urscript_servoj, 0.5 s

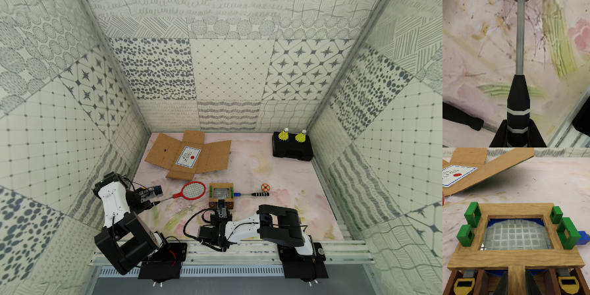R joints 84 120 64 -18 70 73, 197 49 39, 93 -1 -36, -1 -100 2, 16. L joints 40 73 56 -77 16 105, 168 387 114, 11 -26 -96, -90 -43 2, 18. Camera -94 53 859, 63 0 -77, 0 -100 0
servoj([1.4628, 2.1013, 1.1153, -0.3087, 1.2137, 1.2725]) # right
rq_move(211) # right
servoj([0.7051, 1.2816, 0.9769, -1.3390, 0.2841, 1.8397]) # left
rq_move(206) # left

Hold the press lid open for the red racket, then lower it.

servoj([1.4501, 2.0453, 1.1569, -0.4407, 1.1231, 1.3084]) # right
rq_move(255) # right
rq_move(246) # left
